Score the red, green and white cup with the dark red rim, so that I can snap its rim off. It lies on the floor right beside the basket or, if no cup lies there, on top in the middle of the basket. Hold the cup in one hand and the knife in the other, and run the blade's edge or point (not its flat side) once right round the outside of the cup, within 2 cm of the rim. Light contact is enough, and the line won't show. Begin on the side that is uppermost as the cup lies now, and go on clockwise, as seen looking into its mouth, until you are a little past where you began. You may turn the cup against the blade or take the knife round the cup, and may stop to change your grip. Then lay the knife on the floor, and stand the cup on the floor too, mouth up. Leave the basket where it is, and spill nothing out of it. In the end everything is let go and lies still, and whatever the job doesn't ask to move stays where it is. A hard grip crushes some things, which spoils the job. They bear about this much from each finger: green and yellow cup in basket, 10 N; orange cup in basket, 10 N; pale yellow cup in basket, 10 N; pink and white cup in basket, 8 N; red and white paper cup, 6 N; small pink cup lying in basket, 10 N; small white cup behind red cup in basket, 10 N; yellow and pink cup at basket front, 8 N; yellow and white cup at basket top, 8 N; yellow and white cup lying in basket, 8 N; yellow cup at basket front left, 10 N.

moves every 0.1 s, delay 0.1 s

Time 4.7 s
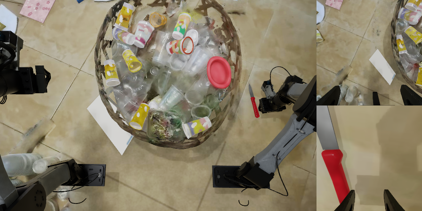C576 R632771314500600499599500512045 L414647309501587549600499499092

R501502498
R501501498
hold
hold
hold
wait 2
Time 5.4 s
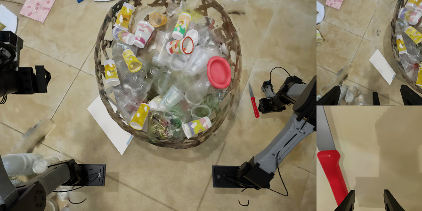C576 R632771314500600499599500512045 L414647309501587549600499499092

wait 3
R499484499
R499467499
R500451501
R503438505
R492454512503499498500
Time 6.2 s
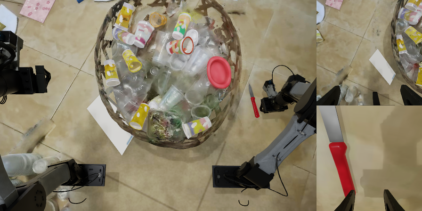C576 R632764313499600497599501511045 L414647309501587549600499499092

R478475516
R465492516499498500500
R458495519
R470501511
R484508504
